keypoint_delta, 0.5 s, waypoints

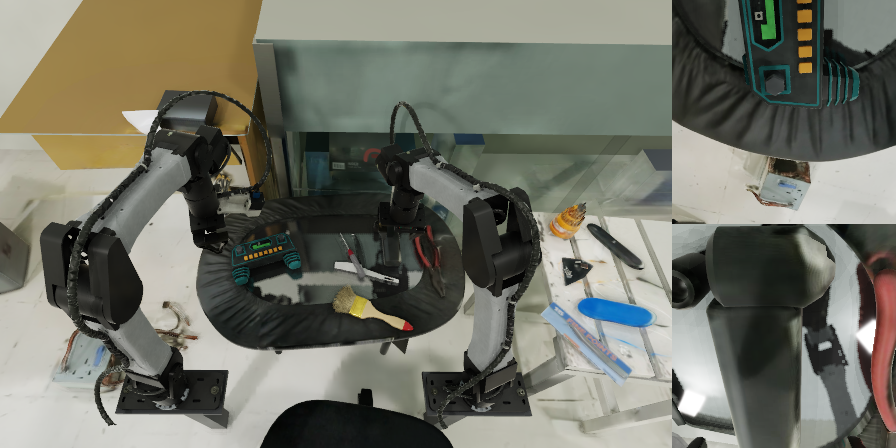R 158 800 504, 1 100 -3, 100 -1 -4, 61. L -248 711 457, -1 100 0, 28 0 -96, 93. Camera 872, 1 83 56, 100 -1 0

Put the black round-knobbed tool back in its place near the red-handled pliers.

R498501507492500503501502505 L500500500501500496499500504
